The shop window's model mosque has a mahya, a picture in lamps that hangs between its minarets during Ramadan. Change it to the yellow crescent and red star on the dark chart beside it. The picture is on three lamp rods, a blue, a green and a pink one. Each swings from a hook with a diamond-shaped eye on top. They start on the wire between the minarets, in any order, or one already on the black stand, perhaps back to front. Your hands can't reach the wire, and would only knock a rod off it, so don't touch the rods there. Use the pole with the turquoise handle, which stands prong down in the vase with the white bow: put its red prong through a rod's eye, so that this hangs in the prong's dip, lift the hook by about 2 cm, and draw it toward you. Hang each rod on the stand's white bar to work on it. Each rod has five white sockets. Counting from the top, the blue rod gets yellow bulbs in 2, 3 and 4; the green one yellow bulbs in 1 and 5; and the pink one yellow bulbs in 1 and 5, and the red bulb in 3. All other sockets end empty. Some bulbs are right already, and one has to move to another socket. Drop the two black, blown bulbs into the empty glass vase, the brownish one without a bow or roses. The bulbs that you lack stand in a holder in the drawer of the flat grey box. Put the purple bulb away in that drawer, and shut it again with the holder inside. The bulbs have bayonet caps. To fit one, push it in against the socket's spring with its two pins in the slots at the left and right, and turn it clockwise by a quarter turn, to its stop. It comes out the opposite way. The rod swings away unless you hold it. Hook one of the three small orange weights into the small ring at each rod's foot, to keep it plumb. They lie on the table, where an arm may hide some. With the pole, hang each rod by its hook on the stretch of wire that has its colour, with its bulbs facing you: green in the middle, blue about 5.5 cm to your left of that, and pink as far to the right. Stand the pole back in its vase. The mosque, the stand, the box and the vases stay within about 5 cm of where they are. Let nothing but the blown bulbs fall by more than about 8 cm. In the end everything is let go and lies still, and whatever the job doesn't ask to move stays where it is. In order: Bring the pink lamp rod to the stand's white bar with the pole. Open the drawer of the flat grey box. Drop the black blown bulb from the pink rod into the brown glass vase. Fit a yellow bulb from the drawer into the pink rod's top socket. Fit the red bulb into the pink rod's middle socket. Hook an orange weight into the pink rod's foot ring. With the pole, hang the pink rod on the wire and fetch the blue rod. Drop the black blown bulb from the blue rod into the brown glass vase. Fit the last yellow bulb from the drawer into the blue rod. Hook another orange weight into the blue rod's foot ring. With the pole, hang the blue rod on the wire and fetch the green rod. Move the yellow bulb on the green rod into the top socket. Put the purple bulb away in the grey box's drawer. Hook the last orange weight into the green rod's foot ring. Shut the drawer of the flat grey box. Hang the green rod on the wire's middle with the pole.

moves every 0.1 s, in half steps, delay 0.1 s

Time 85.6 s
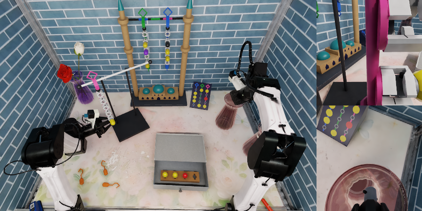C550 R589656391501583556595481526021 L436676378589501546546498411019

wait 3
R500496500
hold
R500496500
hold
hold
R500496500500500500530
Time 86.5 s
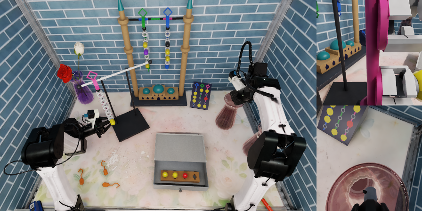C550 R589656391501583556595481526021 L436676378589501546546498411019

R500496500500500500530
R500496500500500500520
R500496500
R499496502
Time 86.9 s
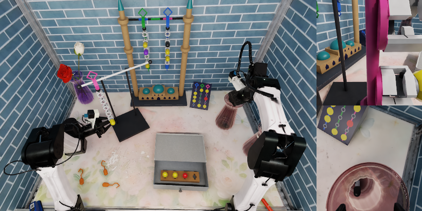C550 R589656390501583555595481526050 L436676378589501546546498411019

R499496502
R480476498498510501500
R460458494493518504500
R441452488494528506492
